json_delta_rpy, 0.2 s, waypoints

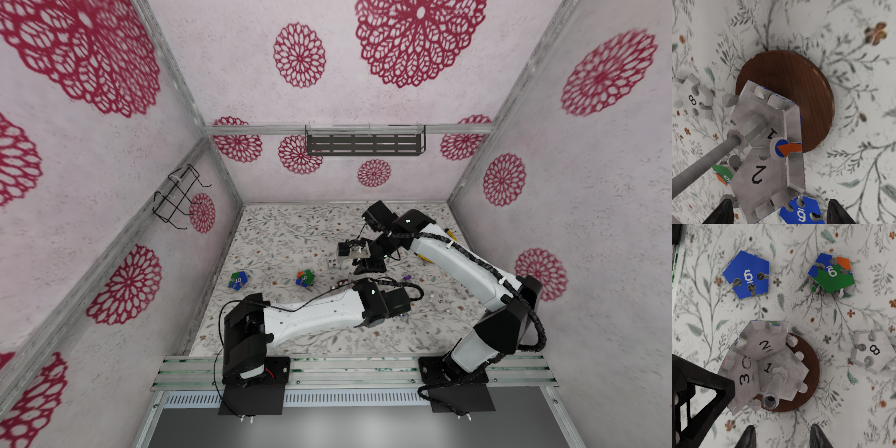R 245 -6 220, -7 52 -85, 99 12 -1, 30. L 170 -1 137, 45 9 -89, -87 -18 -46, 52. Camera -56 59 799, 64 0 -77, 0 -100 0

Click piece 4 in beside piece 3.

{"right": {"position": {"x": 14.9, "y": -34.3, "z": 9.1}, "rotation": {"roll": -1.0, "pitch": 0.2, "yaw": -4.5}}, "left": {"position": {"x": -5.2, "y": -1.2, "z": 9.2}, "rotation": {"roll": -0.6, "pitch": 0.3, "yaw": 0.5}, "grip": 0.56}}
